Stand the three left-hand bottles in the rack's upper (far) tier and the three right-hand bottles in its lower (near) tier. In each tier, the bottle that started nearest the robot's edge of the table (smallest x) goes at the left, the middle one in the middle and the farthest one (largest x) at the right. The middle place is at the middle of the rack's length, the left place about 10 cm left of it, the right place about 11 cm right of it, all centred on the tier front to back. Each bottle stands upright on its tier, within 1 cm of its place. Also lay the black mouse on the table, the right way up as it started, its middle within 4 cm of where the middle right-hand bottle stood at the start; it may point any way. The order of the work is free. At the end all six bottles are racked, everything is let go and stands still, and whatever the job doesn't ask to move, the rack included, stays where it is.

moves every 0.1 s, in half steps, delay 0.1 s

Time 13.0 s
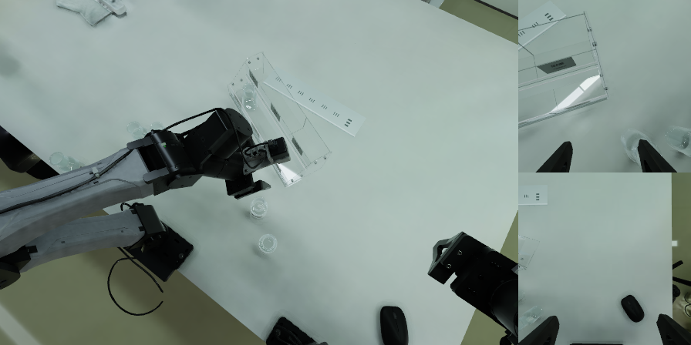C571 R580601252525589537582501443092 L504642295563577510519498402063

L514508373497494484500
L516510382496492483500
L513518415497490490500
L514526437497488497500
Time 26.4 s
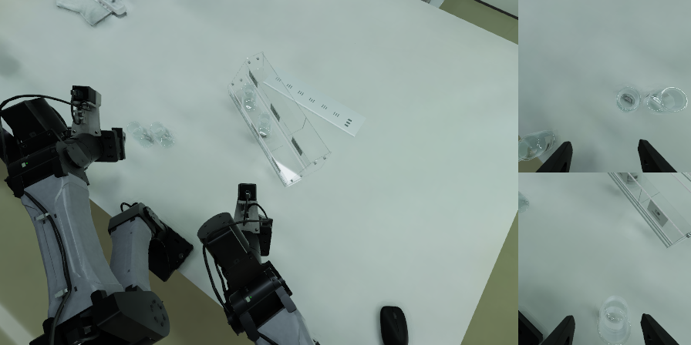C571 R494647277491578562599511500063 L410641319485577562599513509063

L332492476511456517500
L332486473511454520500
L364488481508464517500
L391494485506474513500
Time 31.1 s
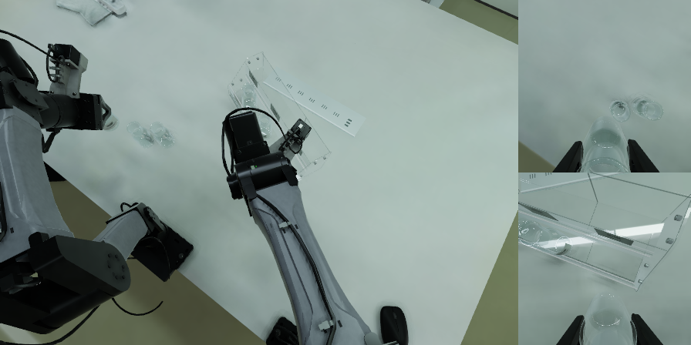C571 R515641309526587542569514429044 L421626332505585553599503486043

R563524537499558496490 L654492563504540505490
R541528516495538494490 L652498570505540503490
R526522507494524492490 L654494579511542504490
R517506492497514493490 L658482581518546501490
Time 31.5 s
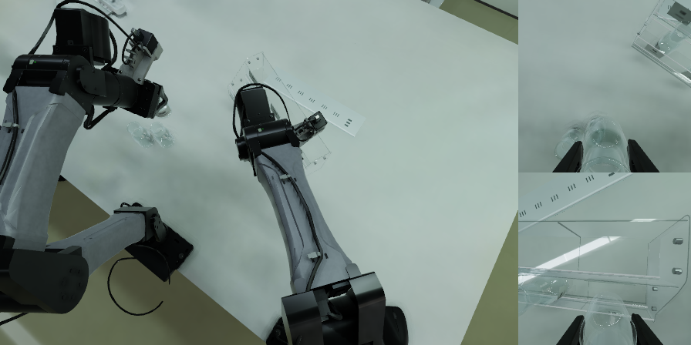C571 R520648315533587535554513417044 L447628339520586546590502457043

R512492486498508491490 L666474582520552496490
R513484484498504491490 L668474581522552495490
R513484484498504491490 L669478579521554494490
R516484485498504491490 L665480570518554493490
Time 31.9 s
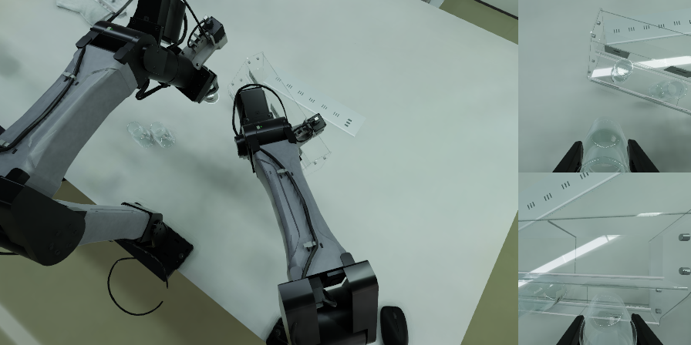C571 R520649316534588534551513415044 L478629351535585540570504429043

R516484485498504491490 L658480565517554492490
R516484485498504491490 L625490556511544494490
R516484485498504491490 L594500547505534496490
R514486486498504491490 L554508539502520499490
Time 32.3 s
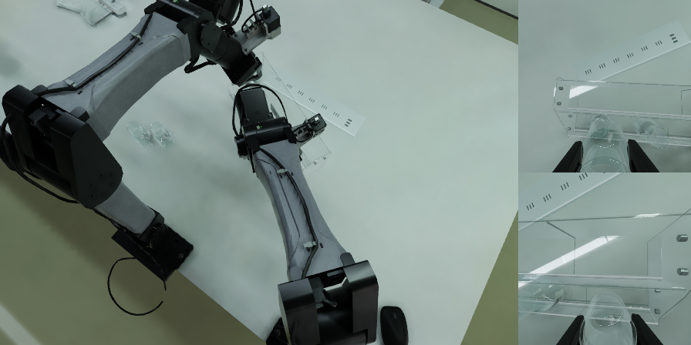C571 R520649315535587533551512415044 L500630361546583533551506414043

R510486490498502494490 L531510532500510500490
R505486493 L508506522503502500490
R500486497 L498498520504498499490
R498486501 L494492515
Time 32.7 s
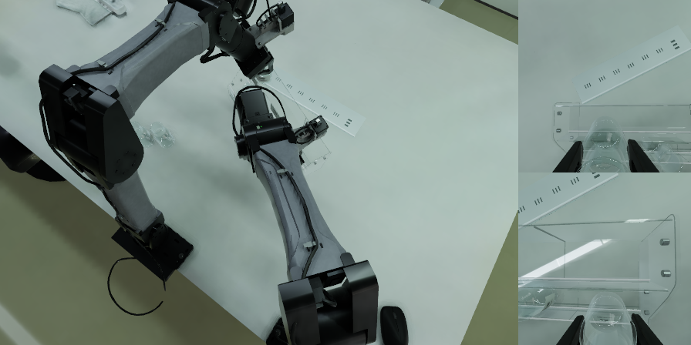C571 R522649313539587530550508414044 L504632365546583531549506413043

R497486505 L496492514
R497488505 L499492511
R497490503 L500492510
R498494501 L499492511
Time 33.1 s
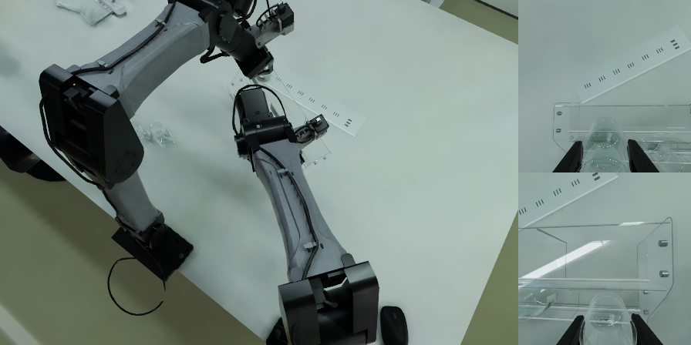C571 R522648314539587531550508414044 L504632365546583531549506413043

R497494500 L499492511
R497496500 L500492510
L500492510
L499494508
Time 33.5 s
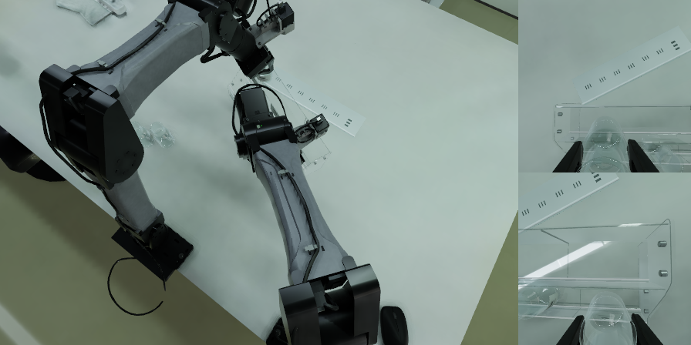C571 R522647314538587532550509414044 L504632366547583532549506413043

L498496507
L497498505
L497500503
hold
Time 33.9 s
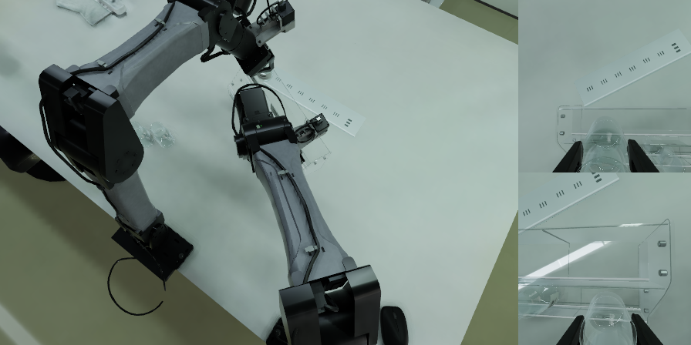C571 R522647314538587532550510414044 L504631367547582533549507413043

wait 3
L500504503498500501490
L502506506497500503490
L503508507
L504510505
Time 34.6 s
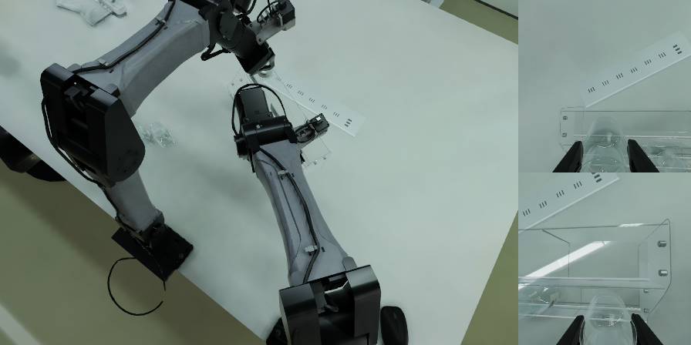C571 R522647314538587532550510414044 L505631368547581534549508413043

L499512498
L497508497
L498506494
L497506493
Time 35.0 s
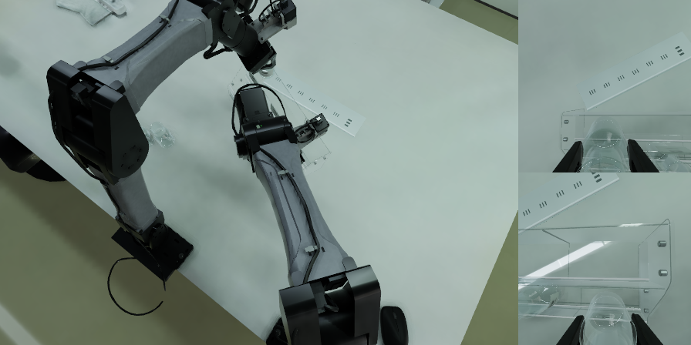C571 R522647314538587532550510414044 L505631369547581534549508413043

L497508493
L497508493
L497508493
L497508493
L495506494
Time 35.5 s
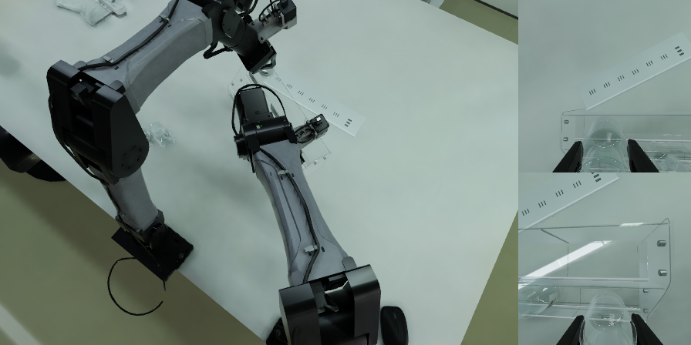C571 R522647313538587532550509414044 L505632369547582533549507413043

L496504495
hold
hold
hold
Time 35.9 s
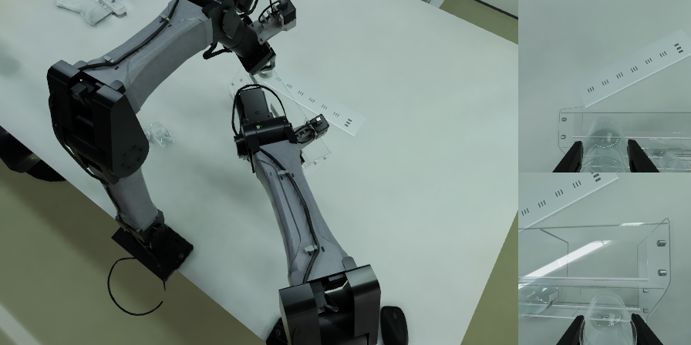C571 R522647313538587532550509414044 L505632368546583532549506413043

hold
R500502503
R499504506497500500490 L500502500
R500506510 L501506502498500501490
R500506516 L501512502
R500504516 L503522503496500501490
R500506516 L503530503494500502490
R502510512 L504540505491500505490
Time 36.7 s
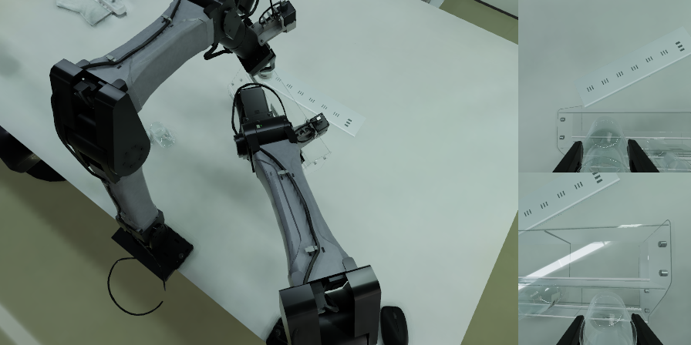C571 R522647314538587532550510414044 L505634368546583531549506413043

R500512510 L505548506491500505490
R500512510 L505552509489500506490
R500512510 L505550509491500505490
R501512507 L505544506493500503490
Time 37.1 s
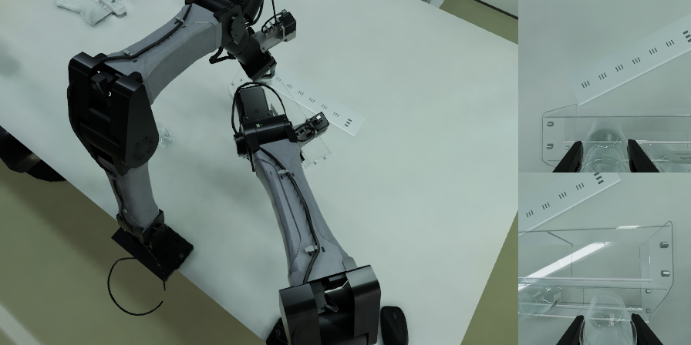C571 R521647315538586533550510414044 L505642369543587526549502413043

R501512502 L504538505493500503490
R502508499 L504524505
L504516505
L503516503497500500530
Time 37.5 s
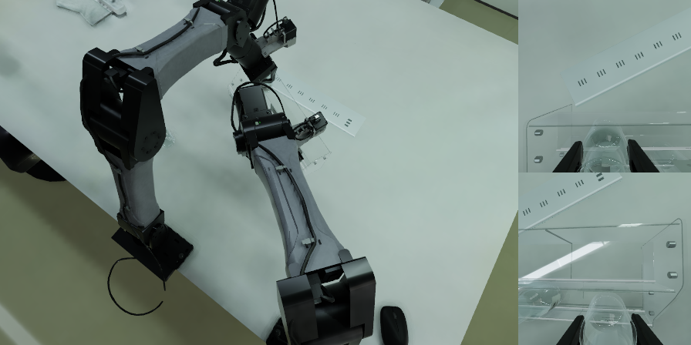C571 R521648315539587531550509414044 L505646369541588523549500413043

L503516503497500500530
L503514503497500500520
L503508503
L503504503
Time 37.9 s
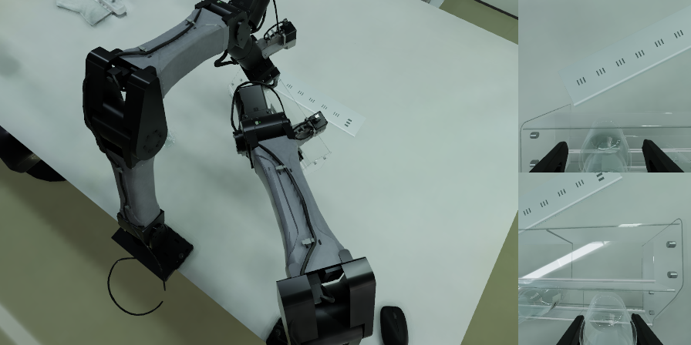C571 R521648315538587531550509414044 L505648369541589522549500413071

L503504503
L501474502505500496500
L500446500512500493500
L498418494517500489500
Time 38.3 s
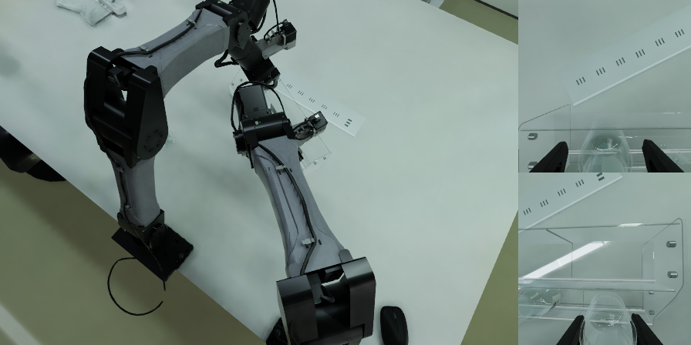C571 R521648315538587531550509414044 L505648369540589522549500413071

L494394489521500488500
L480386498527496486500
L468396508527494486500
L431438494526490494500
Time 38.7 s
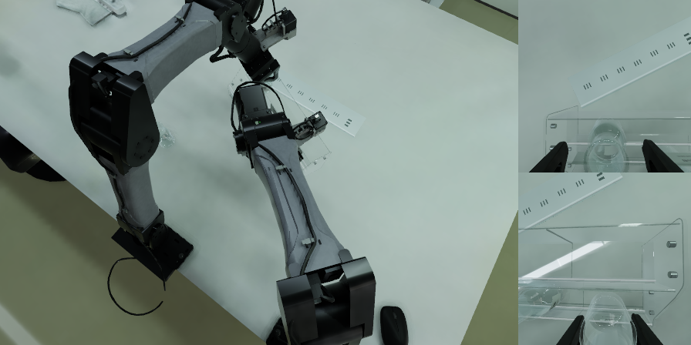C571 R521648315538587531550509414044 L505638370544585529549504413071

L402476477521490504500
L365500447518490509500
L347496438522492511500
L340492429522494508491
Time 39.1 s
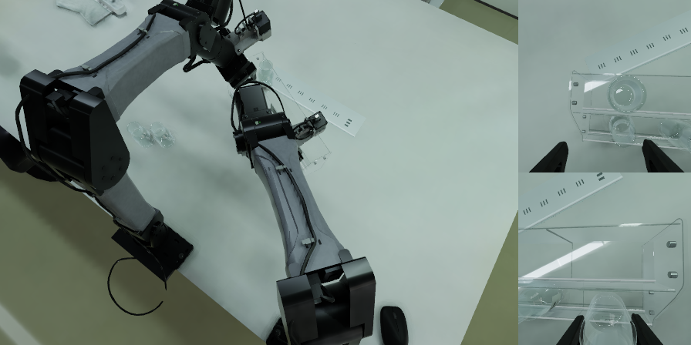C571 R521648315538587531550509414044 L484638364540584537555510417071

L343492426523496507491
L349502418519498508495
L353516407512502508500
L359518408512504508500
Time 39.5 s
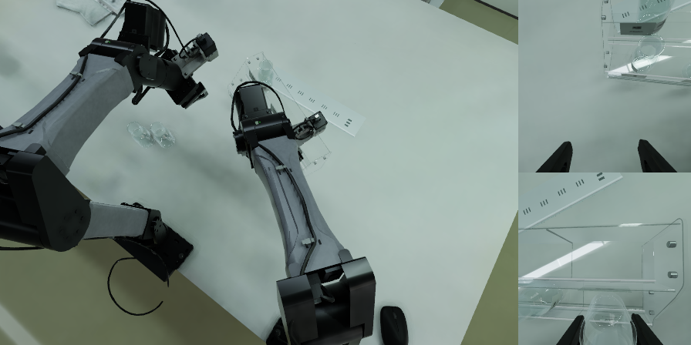C571 R521648315538587531550509414044 L458639354532583546561519423063

L362520408511506507500
L373522410509506508500
L384524414508508507500
L418534427501510502500
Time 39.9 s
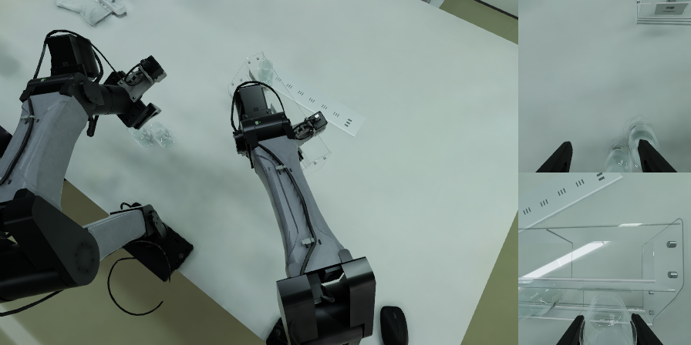C571 R521648315538587531550509414044 L430641343522582553566528430063

L444542443495510497500
L484538461492514491500
L507538474490512488500
L523522481493512488500
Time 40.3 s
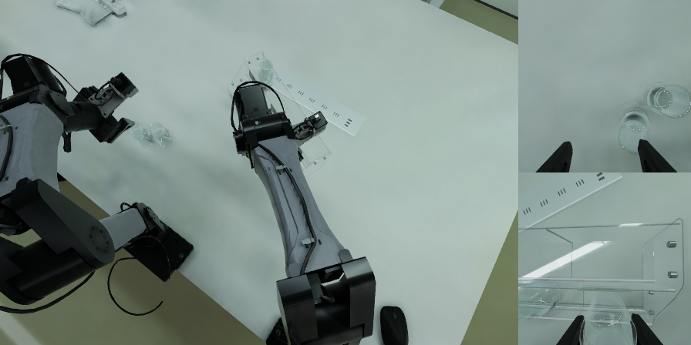C571 R521648315538587531550509414044 L415646337518583553566530431063

L528508487497512490500
L528504487497508490500
L528502487497506490500
L527502486497506490500
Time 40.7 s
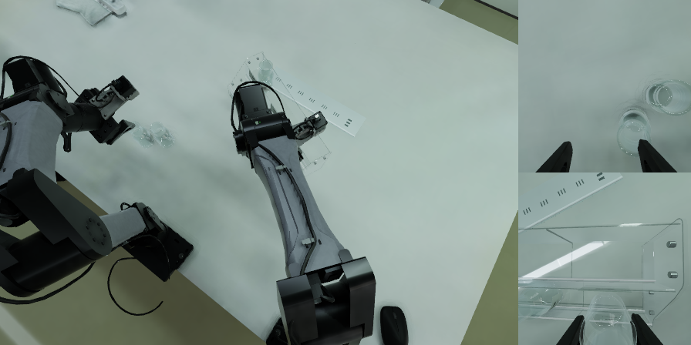C571 R521648315538587531550509414044 L415647337520583552564529429063

L526500487497506490500
L526500487497504490500
L526500487498504488500
L521500488498504491500
L517500489499502493500
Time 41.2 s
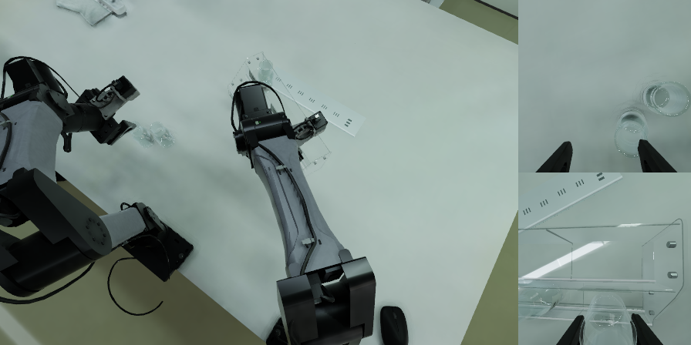C571 R521648315538587531550509414044 L416647337522583551564527428063

L511500491
L506500495
L505502496
L502502496
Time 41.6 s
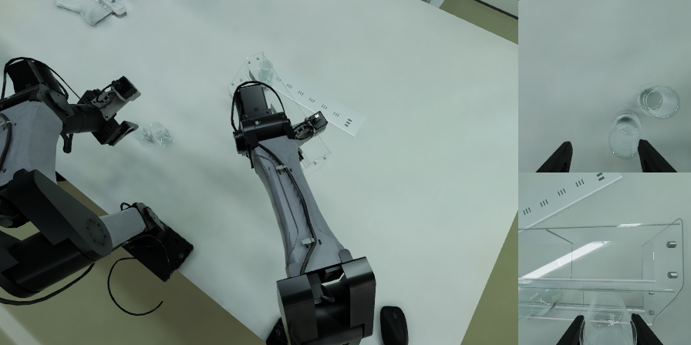C571 R521648315538587531550509414044 L418647336525582551564526428063

L500504497
L500502500
hold
hold
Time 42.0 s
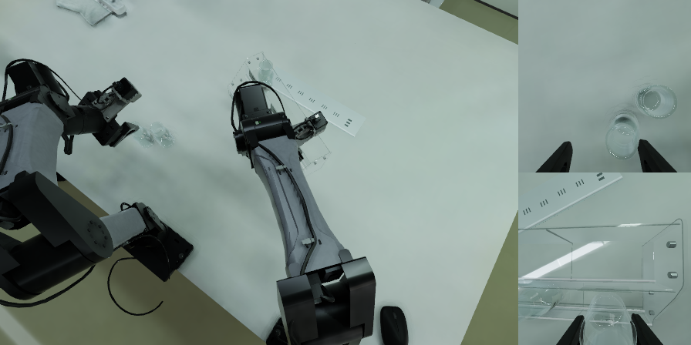C571 R521648315538587531550509414044 L418647336525582551564525428063

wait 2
L500512500496500498500
L500526500489500496500
R498506501 L498554501478500489500
R498510501497500500490 L497580503468500482500
R498518504 L497590497464500480500
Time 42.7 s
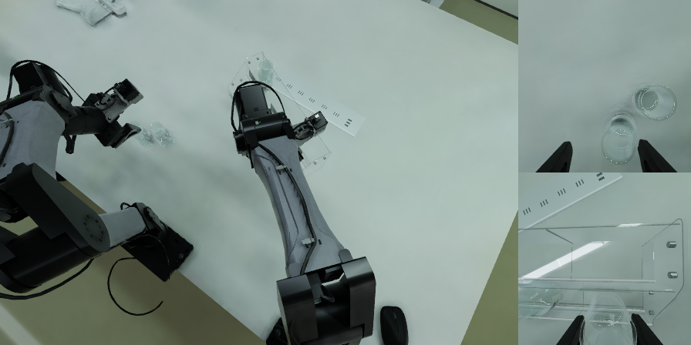C571 R521648315538587531550508414044 L419654335529585543565516426063

R498526504494500499490 L499580496468500482500
R498530507494500499490 L496548501481500489500
R498534510493500498490 L492526506491500495500
R496538511492500499490 L490508510497500500467
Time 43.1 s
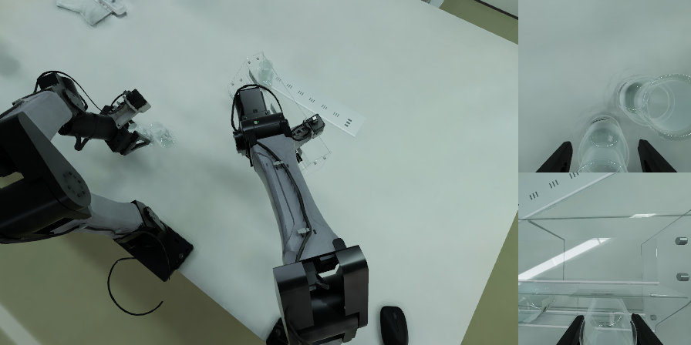C571 R521653315539588528550505414044 L420664333536588531566499424063

R496540511492500499490 L489502512500500500467
R496534508494500499490 L487498516501500502483
R497528505494500499490 L485494520503500503488
R498516507 L490474513501500502488
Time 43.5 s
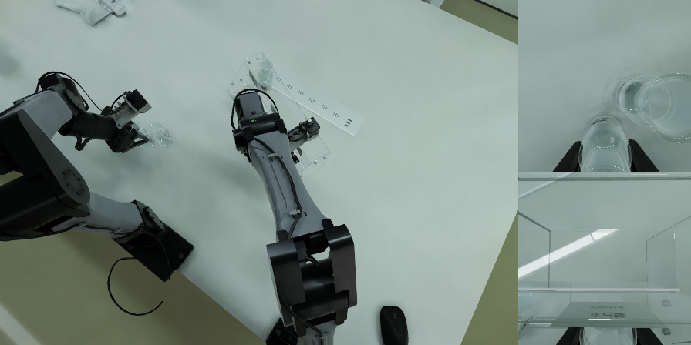C571 R521661316541589522550498414044 L420664333537588530566499424043

R498508507 L494454505500500500488
R498502504500500500528 L499412496497500500490
R498502504500500500528 L504376486496500498490
R498478507507500502521 L518348491
